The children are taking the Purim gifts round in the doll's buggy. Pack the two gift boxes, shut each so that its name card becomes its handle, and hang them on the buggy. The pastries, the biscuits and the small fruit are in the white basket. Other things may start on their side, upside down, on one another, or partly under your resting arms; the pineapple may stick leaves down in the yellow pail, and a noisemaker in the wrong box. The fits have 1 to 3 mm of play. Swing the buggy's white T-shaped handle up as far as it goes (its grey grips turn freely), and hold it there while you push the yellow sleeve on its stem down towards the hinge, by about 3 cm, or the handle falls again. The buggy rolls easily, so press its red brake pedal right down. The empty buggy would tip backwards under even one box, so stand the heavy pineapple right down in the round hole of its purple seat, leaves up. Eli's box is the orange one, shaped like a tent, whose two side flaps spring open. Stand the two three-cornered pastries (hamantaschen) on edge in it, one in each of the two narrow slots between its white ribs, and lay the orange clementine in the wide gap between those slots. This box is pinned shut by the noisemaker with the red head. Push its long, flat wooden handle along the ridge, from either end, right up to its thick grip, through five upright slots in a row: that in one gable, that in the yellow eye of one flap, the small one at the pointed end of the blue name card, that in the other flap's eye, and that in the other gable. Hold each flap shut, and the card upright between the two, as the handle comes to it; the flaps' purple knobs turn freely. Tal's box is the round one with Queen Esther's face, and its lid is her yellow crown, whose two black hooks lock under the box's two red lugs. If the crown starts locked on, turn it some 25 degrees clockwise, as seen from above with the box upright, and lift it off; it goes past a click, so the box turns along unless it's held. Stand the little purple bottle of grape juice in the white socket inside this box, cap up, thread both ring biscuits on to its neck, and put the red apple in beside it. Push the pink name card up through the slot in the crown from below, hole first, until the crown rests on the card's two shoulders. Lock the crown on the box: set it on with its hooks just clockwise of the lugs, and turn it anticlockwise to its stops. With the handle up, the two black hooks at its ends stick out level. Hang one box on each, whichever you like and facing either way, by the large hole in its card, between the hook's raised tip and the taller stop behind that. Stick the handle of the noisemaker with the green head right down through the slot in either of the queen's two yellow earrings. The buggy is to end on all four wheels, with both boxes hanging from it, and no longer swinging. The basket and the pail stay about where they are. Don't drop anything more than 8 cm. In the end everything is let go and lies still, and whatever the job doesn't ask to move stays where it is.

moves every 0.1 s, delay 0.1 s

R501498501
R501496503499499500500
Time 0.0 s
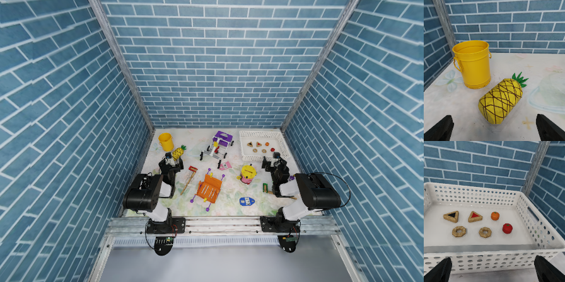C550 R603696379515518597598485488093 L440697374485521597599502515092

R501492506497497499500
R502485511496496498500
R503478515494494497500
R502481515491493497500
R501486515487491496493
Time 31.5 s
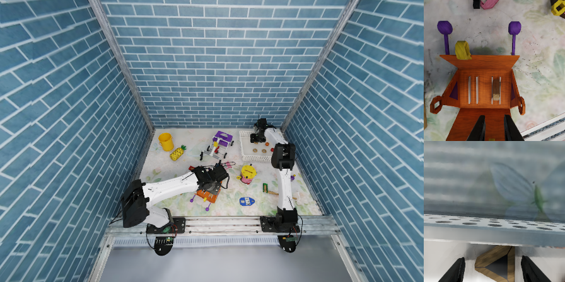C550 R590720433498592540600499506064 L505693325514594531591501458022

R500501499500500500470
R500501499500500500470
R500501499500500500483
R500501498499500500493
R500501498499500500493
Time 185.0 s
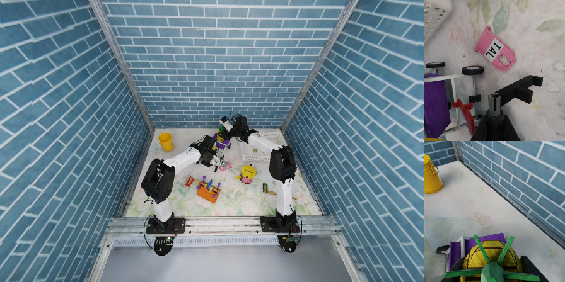C550 R517680420434550556562495578060 L506698369536587533461546420016

R503530497492502496490 L500501498
R503524497492502496490 L500501498
R503519496492502496490 L500501498
R504513496492502496490
R504508495492502496490
R504503495493502496490
R506497497494503496490 L502499502
R507498499495503496490 L503498504
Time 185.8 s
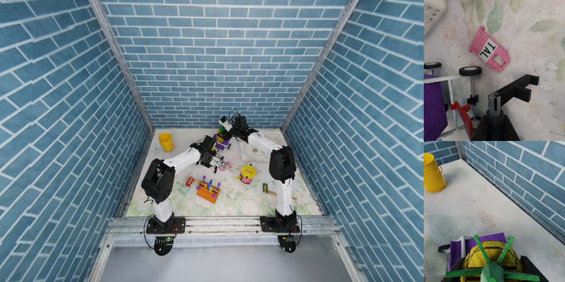C550 R516679418433552553561498579060 L505699368534589530460543419016

R507498500496503497490 L504496506503500498490
R507498500497503497490 L504495507504500498490
R507498500498503497490 L504495507503500498490
R507498500498503497490 L504496506503500498490
R507498501498503498490 L503496506503500498490
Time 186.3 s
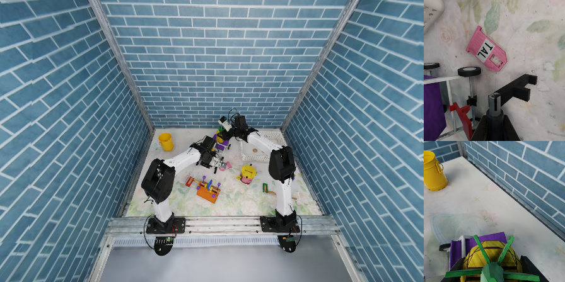C550 R516680418434555552561499579060 L505699367534589530460542419016

R504491501 L502496507503499498490
R502483502 L500496508503498499490
R500480502504500502490 L499496508502498499490
R500483502503500502490 L499496507502498499490
R500486501503500502490 L499496507
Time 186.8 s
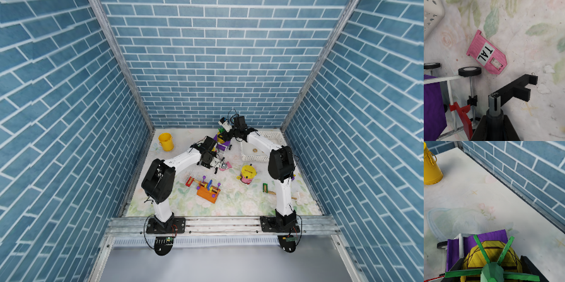C550 R517683418437559551563499578060 L506699367535589530458543420016

R500488500 L499497506
R500489500 L499497505
R500489500 L500497504
R500489500 L500498504
R499490500 L500498503
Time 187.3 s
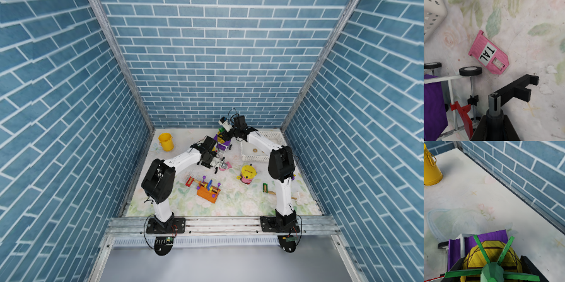C550 R518682418437558551563499578060 L507699367536588530459544420016

R499490499 L500498503
R499494499 L500498503
R499498499 L499498502
R499503499 L499498502
R499507498 L499499502
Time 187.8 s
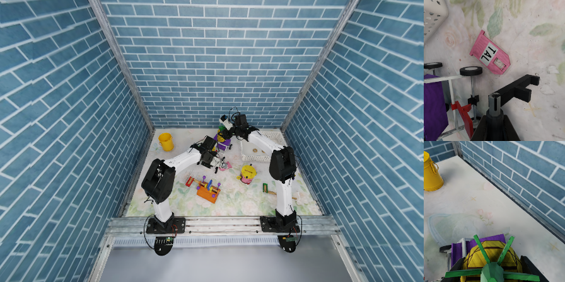C550 R518677418436555554563497578060 L507699367536588531459545420016

R500509498497499499490 L499499502
R500508498
R500507498
R500507499
R500507499
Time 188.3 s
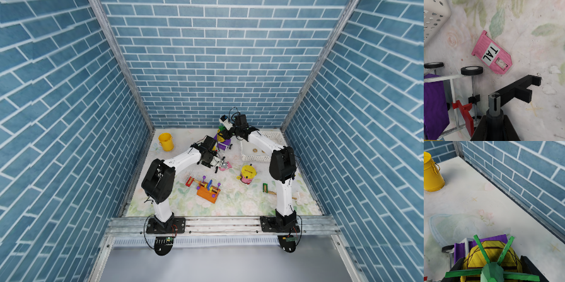C550 R517678418436555553563498578060 L507698368536588531459545421016

R501507499 L498501500
R501506500
R500506499
R500505500
R499504500
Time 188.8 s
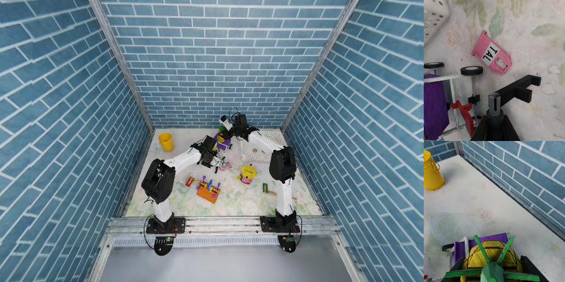C550 R518678418436556553563498578060 L507698368536588531459545421016

R499504500
R499503501
R499503501
R499502501
R501503502500497500490
